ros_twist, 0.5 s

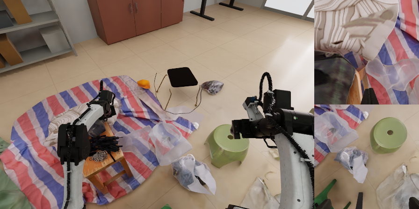R 272 -360 708, 48 -2 -88, -1 -100 2, 94. L 572 305 461, 49 24 -84, 40 -92 -3, 0. Camera -70 -19 1240, 68 0 -74, -1 -100 -2

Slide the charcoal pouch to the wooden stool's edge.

right_twist: {linear: {x: 0.000, y: 0.000, z: 0.000}, angular: {x: 0.00, y: 0.00, z: 0.00}}
right_gripper: {position: 0.094}
left_twist: {linear: {x: -0.017, y: 0.035, z: -0.077}, angular: {x: 0.00, y: 0.02, z: 0.00}}
left_gripper: {position: 0.000}
